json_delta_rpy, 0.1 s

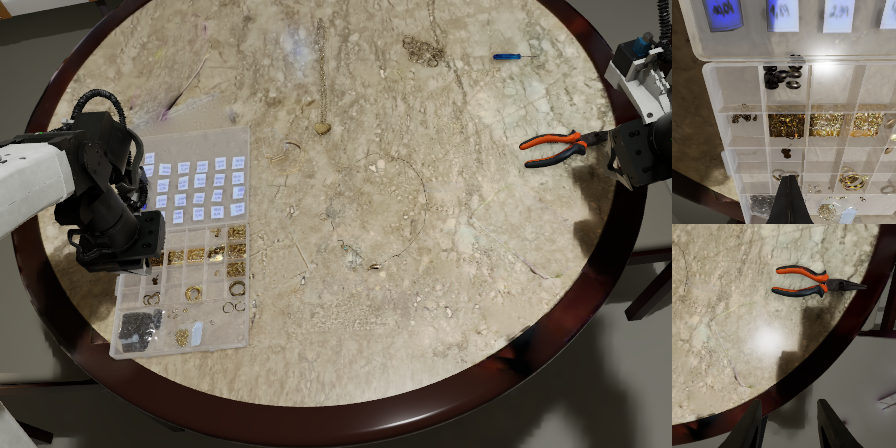R 420 -287 168, 39 14 -91, 34 -94 0, 40. L 340 325 45, -2 0 -100, 12 -99 0, 0. Camera 10 -17 727, 50 10 -86, 5 -99 -9

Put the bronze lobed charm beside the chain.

{"left": {"position": {"x": 0.0, "y": 0.6, "z": -2.6}, "rotation": {"roll": 0.0, "pitch": -0.1, "yaw": -0.1}, "grip": 0.01}}
